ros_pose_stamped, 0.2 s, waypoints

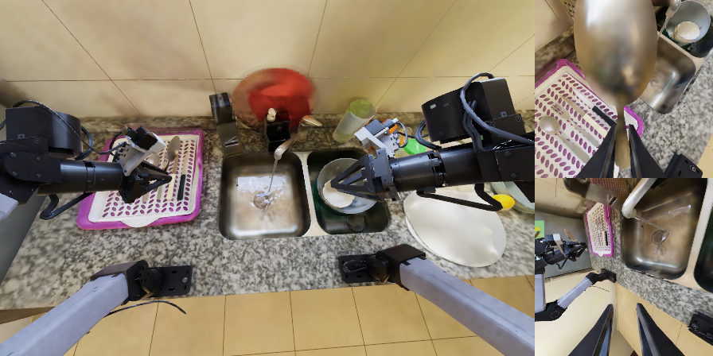R 169 -152 252, 13 73 -67, -2 -68 -74, 32. L 241 249 174, 35 -51 -79, -76 -65 7, 17. Camera 49 12 562, 42 -5 -91, -5 -100 3
right_pose: {position: {x: 0.1694, y: -0.1516, z: 0.2519}, orientation: {x: -0.914, y: 0.037, z: -0.053, w: 0.401}}
right_gripper: {position: 0.0324}
left_pose: {position: {x: 0.2412, y: 0.2493, z: 0.1743}, orientation: {x: 0.863, y: -0.386, z: 0.280, w: 0.168}}
left_gripper: {position: 0.0168}

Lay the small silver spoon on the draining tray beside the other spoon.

right_pose: {position: {x: 0.1623, y: -0.1880, z: 0.2463}, orientation: {x: -0.947, y: -0.065, z: -0.133, w: 0.285}}
right_gripper: {position: 0.0337}
left_pose: {position: {x: 0.2426, y: 0.3108, z: 0.1583}, orientation: {x: 0.941, y: -0.265, z: 0.154, w: 0.142}}
left_gripper: {position: 0.0000}
